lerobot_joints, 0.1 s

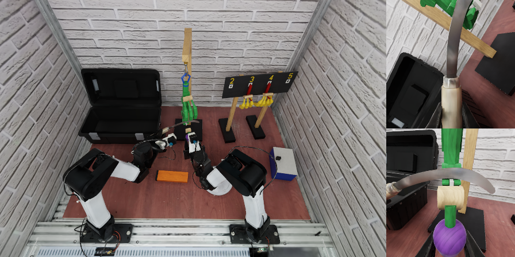R joints 44 114 40 73 27 -1, 396 -31 137, 96 29 -3, 30 -95 3, 35. L joints -31 103 35 65 -15 58, 421 107 156, 96 -26 -8, -20 -50 -84, 22. Camera -140 -39 904, 62 -1 -79, 0 -100 1
{"right_j1.pos": 44.4, "right_j2.pos": 113.9, "right_j3.pos": 39.6, "right_j4.pos": 72.8, "right_j5.pos": 26.8, "right_j6.pos": -1.1, "right_grip.pos": 37, "left_j1.pos": -30.5, "left_j2.pos": 103.3, "left_j3.pos": 34.8, "left_j4.pos": 64.9, "left_j5.pos": -15.1, "left_j6.pos": 57.6, "left_grip.pos": 24}

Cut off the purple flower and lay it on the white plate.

{"right_j1.pos": 46.9, "right_j2.pos": 111.0, "right_j3.pos": 32.9, "right_j4.pos": 78.1, "right_j5.pos": 29.6, "right_j6.pos": -1.2, "right_grip.pos": 32, "left_j1.pos": -32.1, "left_j2.pos": 96.6, "left_j3.pos": 35.1, "left_j4.pos": 57.5, "left_j5.pos": -17.1, "left_j6.pos": 57.3, "left_grip.pos": 0}
